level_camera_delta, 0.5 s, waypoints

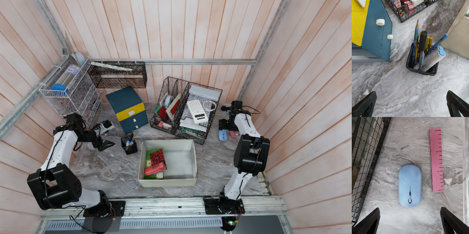R 327 780 546, 4 94 35, 100 -1 -10, 84. L -372 709 432, 49 77 42, 55 10 -83, 97. Camera 886, 0 77 63, 100 0 0

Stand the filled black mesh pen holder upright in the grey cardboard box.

R500500500500500500501 L516533498488526500501
